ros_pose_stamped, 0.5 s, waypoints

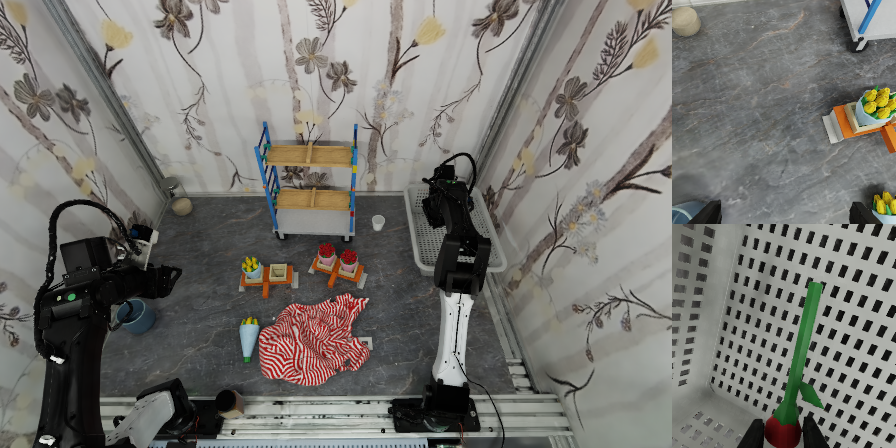R 567 -402 70, 36 -13 -92, -91 -28 -31, 18. L 262 337 251, 69 -14 -71, -18 -98 1, 70. Camera -123 -67 891, 63 0 -77, -1 -100 0
right_pose: {position: {x: 0.5667, y: -0.4021, z: 0.0701}, orientation: {x: -0.778, y: 0.597, z: -0.187, w: 0.058}}
right_gripper: {position: 0.0180}
left_pose: {position: {x: 0.2621, y: 0.3371, z: 0.2510}, orientation: {x: 0.921, y: -0.080, z: 0.379, w: 0.041}}
left_gripper: {position: 0.0701}

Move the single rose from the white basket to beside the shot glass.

right_pose: {position: {x: 0.5671, y: -0.4021, z: 0.0770}, orientation: {x: -0.777, y: 0.596, z: -0.195, w: 0.060}}
right_gripper: {position: 0.0059}
left_pose: {position: {x: 0.2622, y: 0.3370, z: 0.2512}, orientation: {x: 0.921, y: -0.081, z: 0.379, w: 0.041}}
left_gripper: {position: 0.0704}
